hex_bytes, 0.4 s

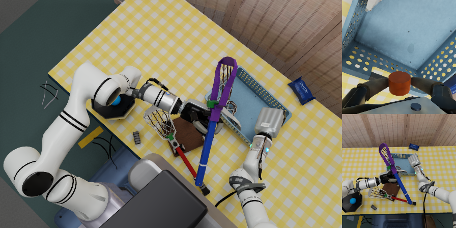R 368 993 202, 30 95 5, 21 -11 97, 30, tips -10 74 128, -9 128 135, -15 89 80, -33 88 75, -52 93 72. L 115 770 128, 19 -59 -78, 95 31 -1, 20, tips -7 79 128, -5 124 136, 5 90 80, 22 91 75, 41 97 72. Camera 1110, 0 97 23, 100 0 0

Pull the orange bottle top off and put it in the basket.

82280F877823809827FFF800800800800800800800800800800800800800800800800800800800800800FFF800800800800800800800800800800800800800800800
